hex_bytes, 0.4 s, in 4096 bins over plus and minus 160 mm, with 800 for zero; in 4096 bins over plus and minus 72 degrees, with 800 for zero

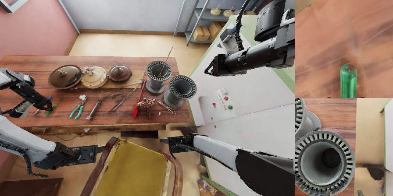R 274 273 253, -5 89 46, 100 1 8, 26. L -602 565 170, -1 95 -31, -89 13 43, 29. Camera 588, 4 91 42, 100 -5 0

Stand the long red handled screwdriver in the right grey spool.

73E4359F0716772851BC781588A6D171E847AA7AE4
